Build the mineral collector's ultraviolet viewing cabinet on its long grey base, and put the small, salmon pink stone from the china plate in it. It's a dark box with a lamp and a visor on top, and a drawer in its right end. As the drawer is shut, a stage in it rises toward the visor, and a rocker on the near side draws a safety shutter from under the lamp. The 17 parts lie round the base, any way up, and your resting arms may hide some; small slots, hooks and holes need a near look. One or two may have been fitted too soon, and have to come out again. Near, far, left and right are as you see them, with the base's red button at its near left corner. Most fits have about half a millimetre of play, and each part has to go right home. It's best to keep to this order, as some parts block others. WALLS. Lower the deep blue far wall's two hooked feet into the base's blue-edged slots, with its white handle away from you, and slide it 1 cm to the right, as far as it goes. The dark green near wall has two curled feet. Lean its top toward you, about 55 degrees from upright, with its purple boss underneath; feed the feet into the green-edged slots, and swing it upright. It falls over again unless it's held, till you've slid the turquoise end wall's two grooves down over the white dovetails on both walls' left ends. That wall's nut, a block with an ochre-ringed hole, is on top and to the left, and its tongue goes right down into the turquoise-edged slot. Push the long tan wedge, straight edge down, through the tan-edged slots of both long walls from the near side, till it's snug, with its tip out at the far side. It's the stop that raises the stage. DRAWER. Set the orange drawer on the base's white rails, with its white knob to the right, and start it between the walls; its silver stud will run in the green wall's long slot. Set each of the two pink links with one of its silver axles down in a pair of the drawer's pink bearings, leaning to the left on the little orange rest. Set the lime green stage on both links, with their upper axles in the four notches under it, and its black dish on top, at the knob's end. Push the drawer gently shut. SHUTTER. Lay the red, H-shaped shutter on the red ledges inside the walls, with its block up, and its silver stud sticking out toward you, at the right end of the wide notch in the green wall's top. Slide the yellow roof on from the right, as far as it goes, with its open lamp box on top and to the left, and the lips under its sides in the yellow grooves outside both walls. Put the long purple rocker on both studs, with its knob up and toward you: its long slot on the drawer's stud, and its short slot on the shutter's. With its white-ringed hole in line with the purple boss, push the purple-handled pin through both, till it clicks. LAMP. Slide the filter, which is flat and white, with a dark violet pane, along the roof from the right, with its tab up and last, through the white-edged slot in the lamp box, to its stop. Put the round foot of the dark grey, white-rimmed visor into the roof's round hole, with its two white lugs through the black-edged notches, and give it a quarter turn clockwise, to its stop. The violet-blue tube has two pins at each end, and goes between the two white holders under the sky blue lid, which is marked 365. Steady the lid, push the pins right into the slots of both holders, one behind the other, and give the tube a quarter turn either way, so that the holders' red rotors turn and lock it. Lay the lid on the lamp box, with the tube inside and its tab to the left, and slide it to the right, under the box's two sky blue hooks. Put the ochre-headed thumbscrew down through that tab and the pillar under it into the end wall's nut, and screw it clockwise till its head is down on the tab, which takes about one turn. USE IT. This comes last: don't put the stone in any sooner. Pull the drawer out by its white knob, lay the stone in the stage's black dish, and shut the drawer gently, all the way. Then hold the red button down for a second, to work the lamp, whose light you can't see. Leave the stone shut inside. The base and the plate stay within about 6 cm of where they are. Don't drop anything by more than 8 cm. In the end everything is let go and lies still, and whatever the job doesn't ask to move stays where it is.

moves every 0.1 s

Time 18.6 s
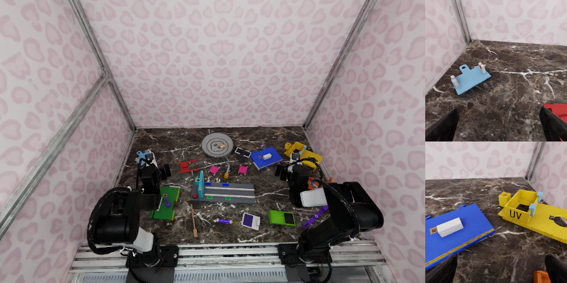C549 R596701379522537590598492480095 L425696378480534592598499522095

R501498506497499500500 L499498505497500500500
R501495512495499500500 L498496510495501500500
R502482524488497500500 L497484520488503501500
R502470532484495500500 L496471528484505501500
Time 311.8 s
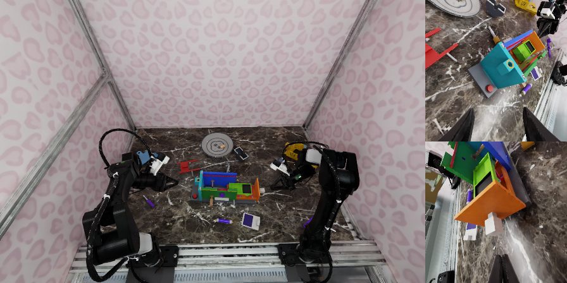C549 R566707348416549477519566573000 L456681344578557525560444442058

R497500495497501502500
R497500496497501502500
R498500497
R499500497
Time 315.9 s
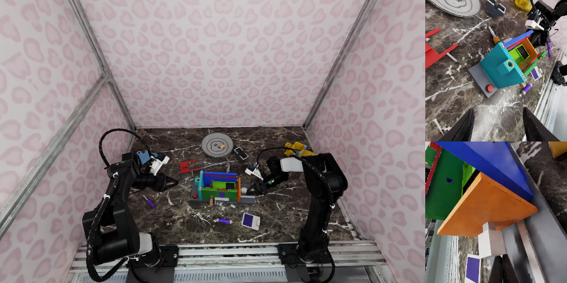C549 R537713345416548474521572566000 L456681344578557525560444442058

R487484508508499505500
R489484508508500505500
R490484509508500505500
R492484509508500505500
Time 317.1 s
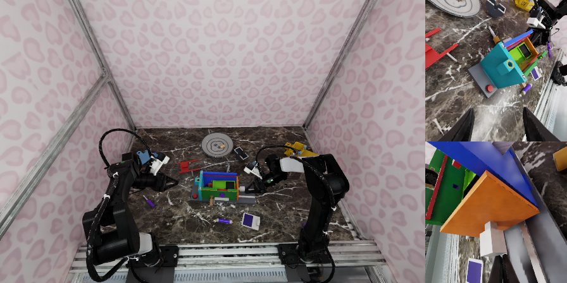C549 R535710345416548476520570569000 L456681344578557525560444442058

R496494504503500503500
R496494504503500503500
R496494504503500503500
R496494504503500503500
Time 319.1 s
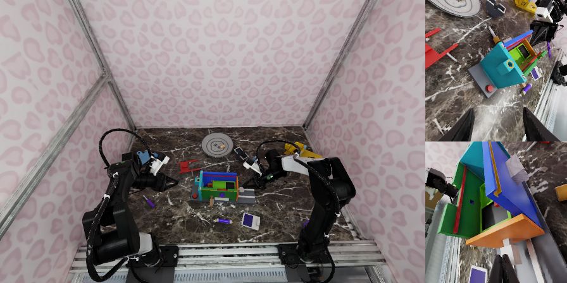C549 R532702348413545480516564576000 L456681344578557525560444442058

R504513497496500494500
R505513497496501494500
R507514498496501493500
R508515499496501492500
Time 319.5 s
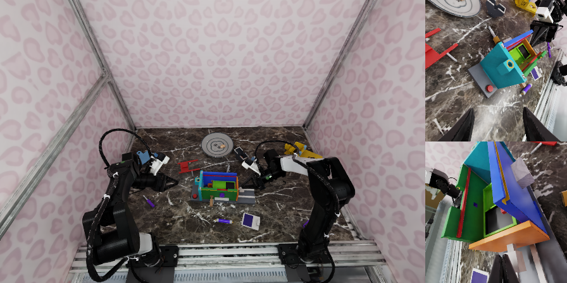C549 R531701348413544479514564576000 L456681344578557525560444442058

R509516498496501492500
R510516499496502492500
R510516498496502492500
R510516498496502492500
R510516498496502492500
R509516497496501492500
R508515497496501493500
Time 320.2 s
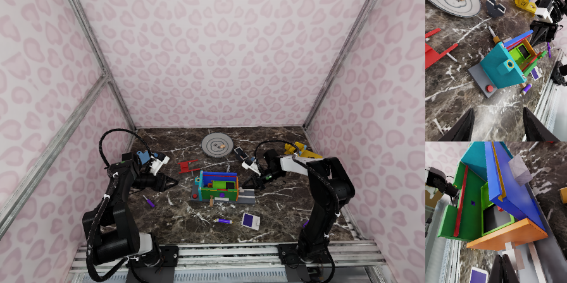C549 R531703348414547479516563576000 L456681344578557525560444442058

R506512497496501495500
R504509498497500497500
R502506498
R501504498
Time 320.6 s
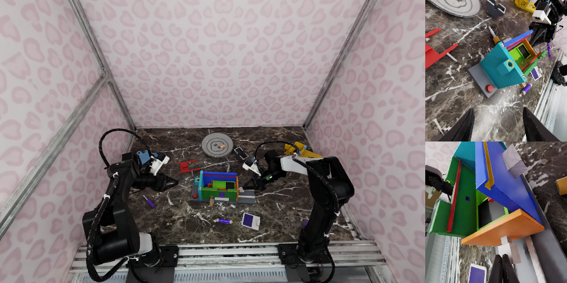C549 R532704347415548479519565574000 L456681344578557525560444442058

R501503498
R500503498
R500503498
R501503499
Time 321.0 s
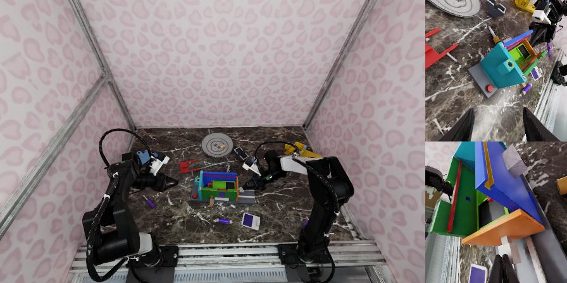C549 R532704347415548479518565574000 L456681344578557525560444442058

R501503499
R501503499
R501503499
R501503499
R501503499
R501502499
R501502499
R501502499
R501502499
R501502499
R501502499
R500502499
R500502499
R501502499
R506501497
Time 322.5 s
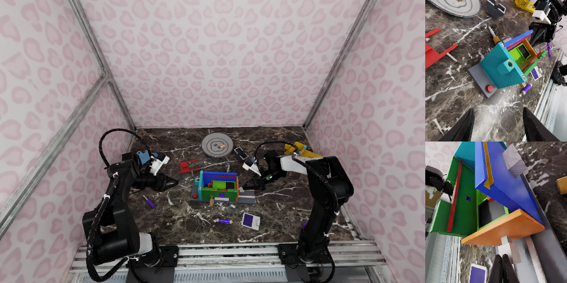C549 R532704347415548479518565574000 L456681344578557525560444442058

R511500494500498500500
R513502496501499500500
R513503500502500500500
R505498501503501504500
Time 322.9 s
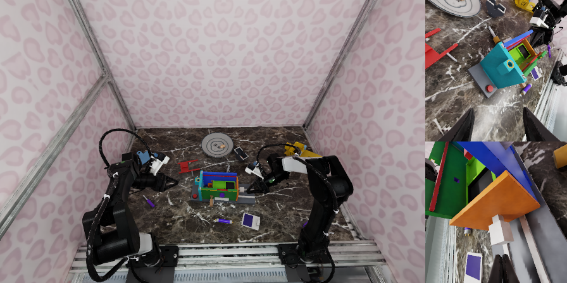C549 R538710345419553477522566572000 L456681344578557525560444442058

R498493503505500507500
R495493501505500508500
R494493503506501509500
R494493504507501509500
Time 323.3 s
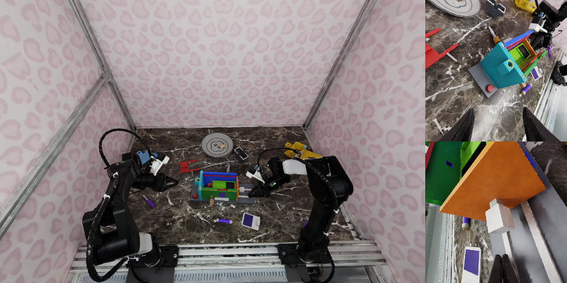C549 R539714341420554475523567571000 L456681344578557525560444442058

R494493505507501510500
R493493507508501510500
R493493507508501510500
R493496506507501509500
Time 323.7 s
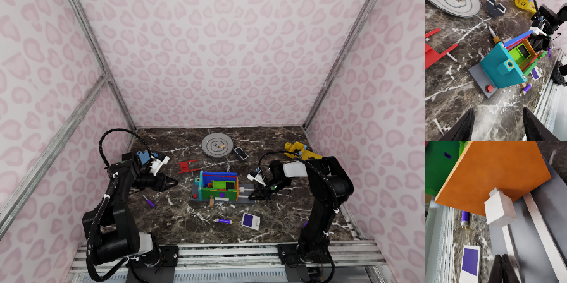C549 R540715339418552476521567571000 L456681344578557525560444442058

R495499504507501507500
R496503502507500506500
R497507500506500504500
R499510498506499502500
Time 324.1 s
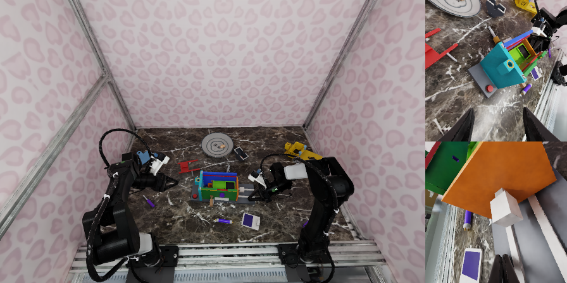C549 R539715338414546479518567572000 L456681344578557525560444442058

R500514496505499500500
R501518495505499498500
R502522493504498496500
R504525491503498494500
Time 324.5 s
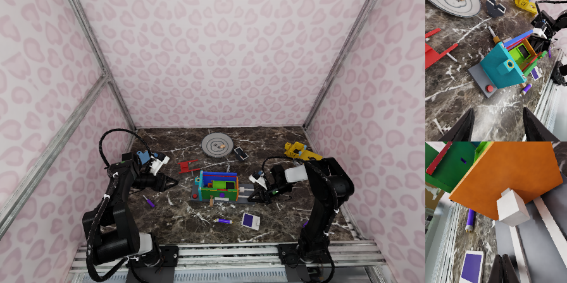C549 R538715337411541481515566573000 L456681344578557525560444442058

R505529490503498492500
R506532488503498491500
R506536486502497490500
R507541483501497488500
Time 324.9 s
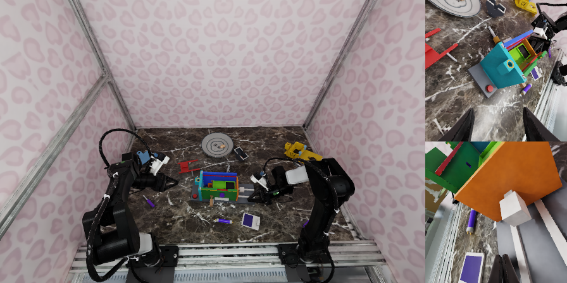C549 R538714337408536484512565575000 L456681344578557525560444442058

R508545481501496486500
R508548478500496485500
R509551475499495483500
R509554472497494481500
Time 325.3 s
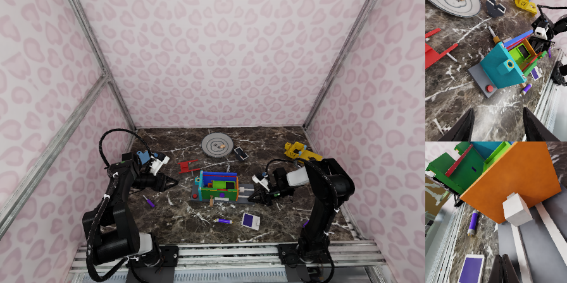C549 R538714337406530486509564577000 L456681344578557525560444442058

R510557469496494479500
R510557468495494477500
R510558468495493476500
R510558468494493474500
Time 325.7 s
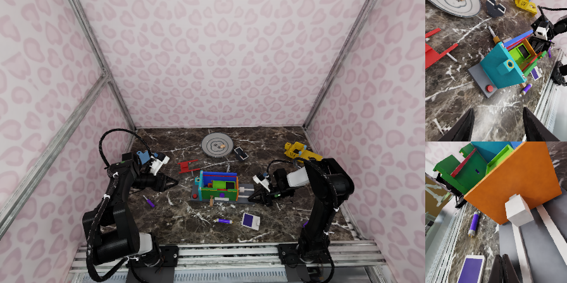C549 R539713337405528487508562578000 L456681344578557525560444442058

R507558470493494474500
R505558472493495474500
R505558472493495474500
R502558472493494474500
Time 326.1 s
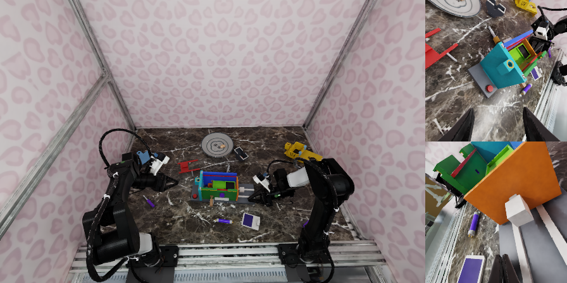C549 R539713337405528488508562578000 L456681344578557525560444442058

R500558471493494474500
R499558470494493474500
R498558470495492475500
R500500500500500500500
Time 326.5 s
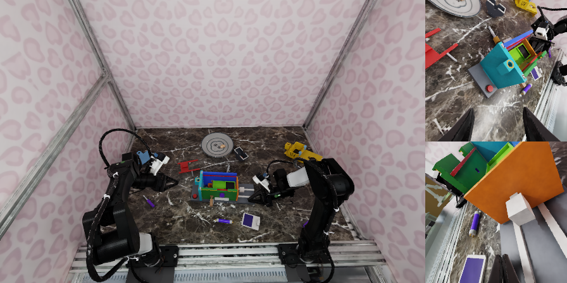C549 R539713336405528487508564577000 L456681344578557525560444442058

R500500500500500500500
R502505500
R499504500
R499503501
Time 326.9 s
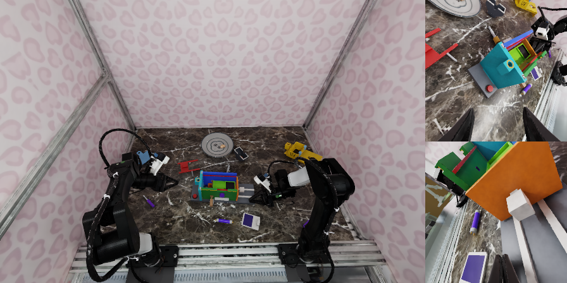C549 R540713336405528487508564577000 L456681344578557525560444442058

R499502501
R499500501499500500500
hold
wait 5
R501497500499500499500
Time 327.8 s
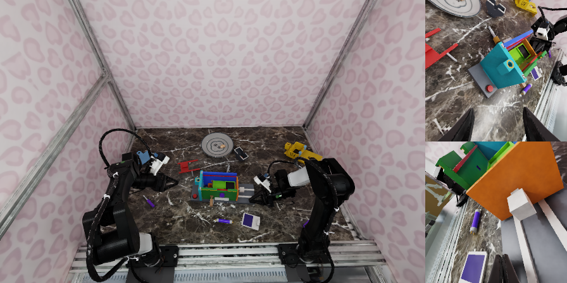C549 R540713336405528487508563577000 L456681344578557525560444442058

R502494498500500497500
R502492505507498493500
R500490512513496491500
R498489521521494490500
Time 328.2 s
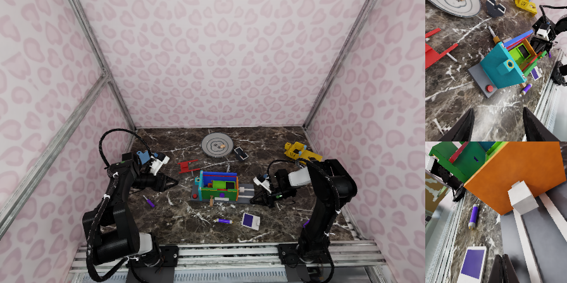C549 R541714335408536485511561579000 L456681344578557525560444442058

R496487529526492490500
R495485535530492491500
R494483537531492492500
R493481533527494496500
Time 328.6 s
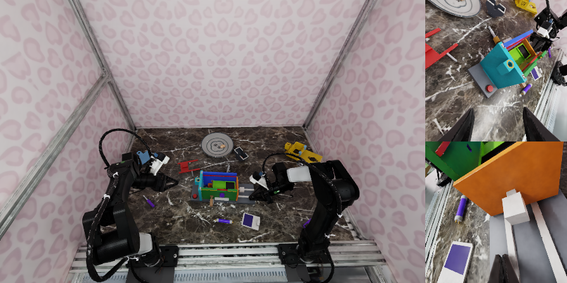C549 R540715339415550484511546588000 L456681344578557525560444442058

R492478530524495499500
R492478529521497502500
R492477529519498504500
R490477531519499505500
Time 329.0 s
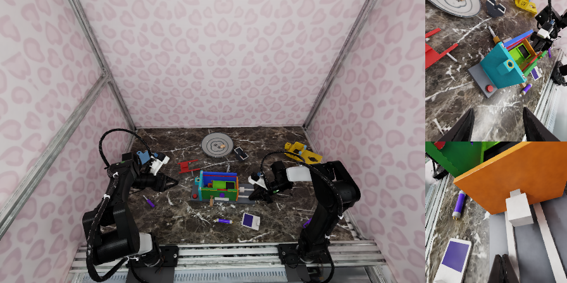C549 R540715339417554484509542590000 L456681344578557525560444442058

R488477533518500505500
R485477533518500505500
R482477533518500506500
R481477532519499506500
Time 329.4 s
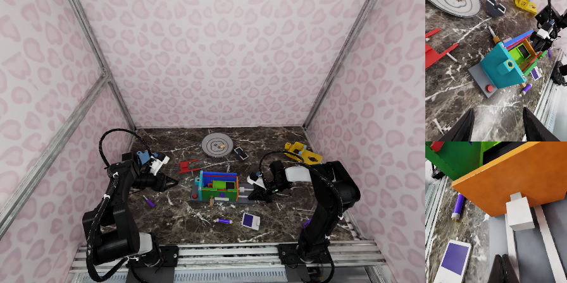C549 R539715339418555483510542590000 L456681344578557525560444442058

R481477532518499507500
R483477529517499507500
R485478527516499507500
R487478527516499507500
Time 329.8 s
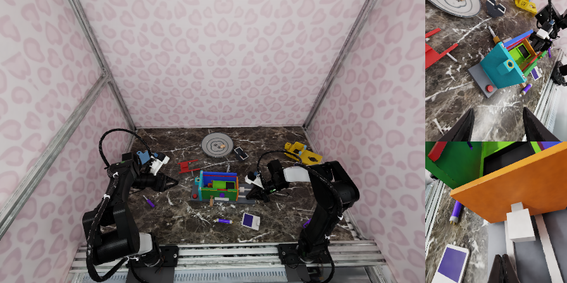C549 R537715340418555484508540591000 L456681344578557525560444442058

R488479527515500507500
R489479527515500507500
R489479527515500507500
R489479526515500507500
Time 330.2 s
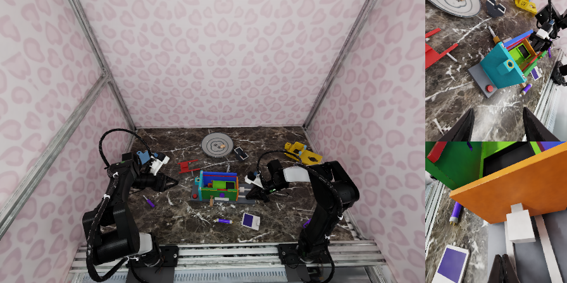C549 R536715340418555484508540591000 L456681344578557525560444442058

R489479526515500507500
R490480526515500506500
R492481524514500506500
R495484517510500505500
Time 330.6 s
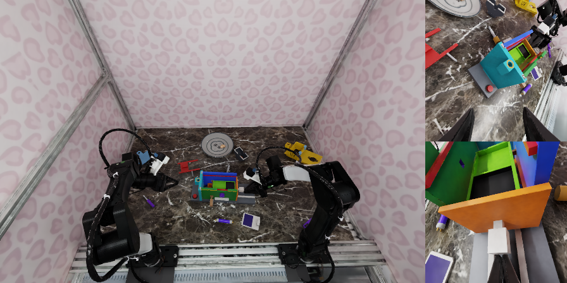C549 R534712347417555491508526596000 L456681344578557525560444442058

R498490501501500504500
R498494494497499503500
R498496493496499503500
R498496493496499503500
R498496493497499503500
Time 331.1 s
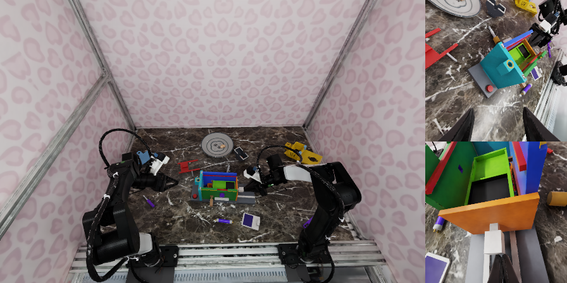C549 R534710348417555493508524597000 L456681344578557525560444442058

R498497494497499503500
R498497494497499502500
R498498494498499502500
R498499495
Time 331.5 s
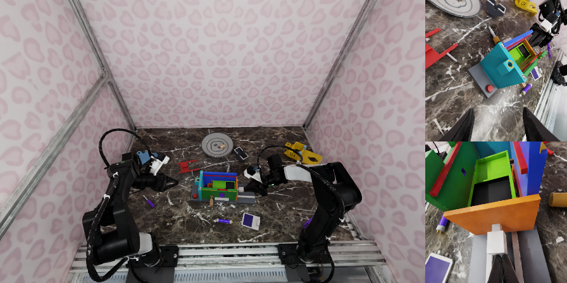C549 R534710348416553492507526596000 L456681344578557525560444442058

R498500496
R498500496
R498500496
R498500497
R499500497
R499500498
R499500498
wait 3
R507500487498496500500 L492511506503507512500
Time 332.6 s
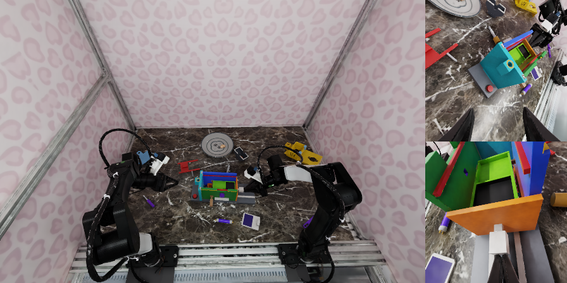C549 R534710347415553491507527596000 L456681344578558525560445442058

R515500476496493500500 L483522513506514525500
R526496484492498498500 L478530535509523535500
R537495499490506495500 L477533552510530540500
R545485509485519491500 L481536566511533541500
